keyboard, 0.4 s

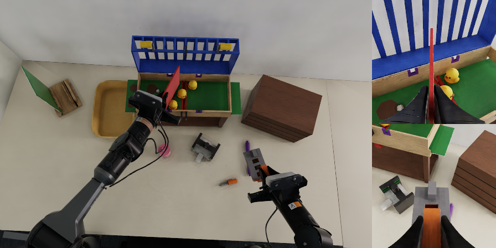R 258 727 66, -21 64 74, 96 0 28, 16. L -43 719 299, 38 42 82, 91 -1 -42, 4. Camera 1002, 3 96 28, 100 -3 0

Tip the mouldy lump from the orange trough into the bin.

R> x16 L> d6 q5 x4
